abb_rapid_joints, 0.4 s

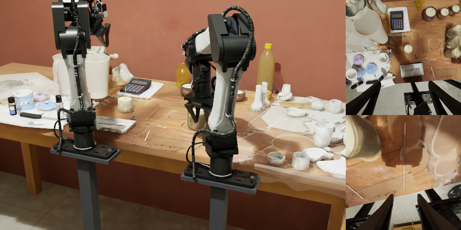R joints 34 77 52 -62 4 51, 188 -109 88, 7 -4 -100, -29 -96 2, 47. L joints 31 74 92 -84 17 32, 244 309 300, 48 -5 -87, -8 -100 1, 94. Camera -957 -442 602, 86 33 -38, 36 -93 0
T_ROB_R: MoveAbsJ [33.6,77.4,51.6,-62.2,4.0,50.6], vmax, fine, tool0;
T_ROB_R: g_MoveTo 46.9;
T_ROB_L: MoveAbsJ [30.6,73.6,92.4,-84.5,16.5,31.6], vmax, fine, tool0;
T_ROB_L: g_MoveTo 94.0;

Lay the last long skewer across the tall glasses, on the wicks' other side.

T_ROB_R: MoveAbsJ [34.6,76.3,48.3,-59.1,4.3,52.7], vmax, fine, tool0;
T_ROB_R: g_MoveTo 47.3;
